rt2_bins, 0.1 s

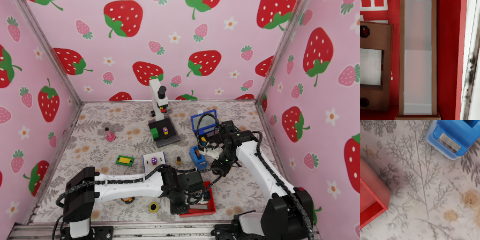R 225 -230 136, 10 17 -98, 85 -53 0, 60. L 88 -76 79, -3 -17 -99, -100 -5 4, 26. Camera -141 -67 884, 64 -1 -77, -2 -100 -1

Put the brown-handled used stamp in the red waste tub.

0 128 128 128 128 128 128 93 128 128 126 128 129 127 215
